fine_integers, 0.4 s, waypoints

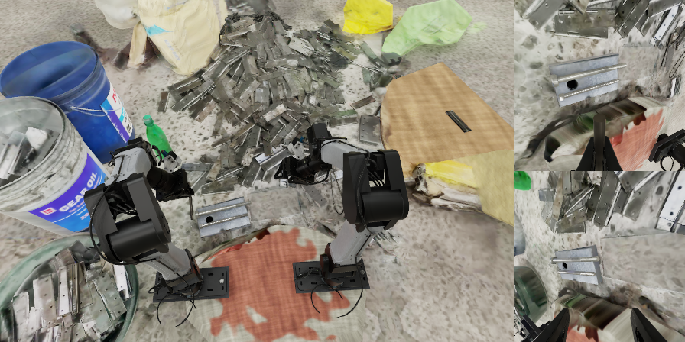R 308 -96 188, 13 56 -82, -1 -83 -56, 58. L 255 208 220, 8 -46 -88, 13 -87 47, 9. Camera -119 21 959, 51 -3 -86, -6 -100 0
30838,-9586,18758,-25422,634,-1558,5791,25509,20846,21986,26485,1964,633,865

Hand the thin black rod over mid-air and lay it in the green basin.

31532,-19378,14370,-27710,489,-4048,5770,15241,33687,23154,28246,2368,603,0
